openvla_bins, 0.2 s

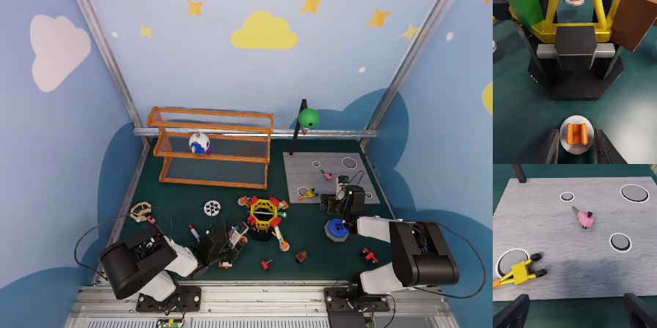R 365 139 955, 2 -21 98, 100 3 -2, 93. L -22 293 874, 60 -2 80, 65 60 -47, 37. Camera 882, 2 -64 -77

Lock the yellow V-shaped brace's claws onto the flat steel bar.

115 133 126 102 135 163 254 125 129 126 127 127 129 104
